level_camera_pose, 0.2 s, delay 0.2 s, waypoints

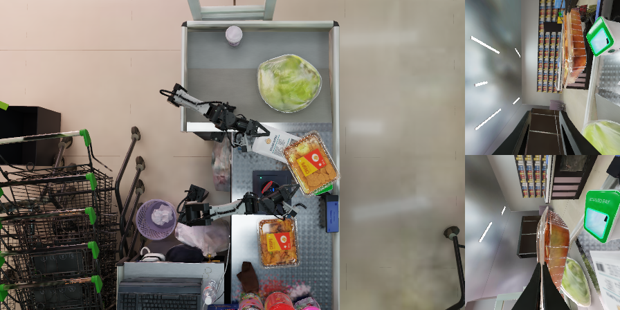R 260 1713 -102, 89 8 45, -8 100 -3, 3. L 122 1667 134, 95 -9 -31, 8 100 -4, 42. Camera 1976, -2 100 2, 100 2 0
R565928225589508545492600497003 L531917283595491469508600496042

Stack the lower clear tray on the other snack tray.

R551919195590495543506600501000 L528927289594509466491600501042
